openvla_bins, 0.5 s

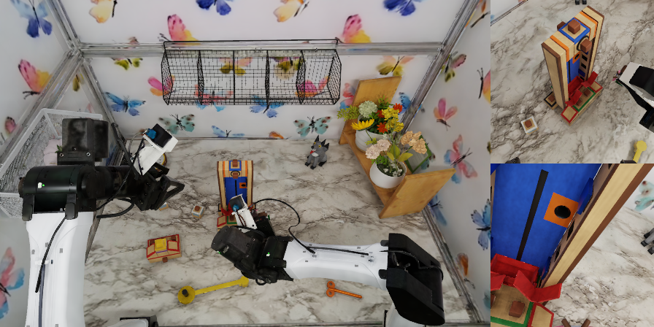R 23 142 789, 3 -44 90, 92 -35 -19, 10. L -155 32 604, 54 0 84, 70 54 -46, 53. Camera 867, 0 -65 -76

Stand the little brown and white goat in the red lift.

92 120 143 141 92 163 11 128 128 128 128 128 128 145
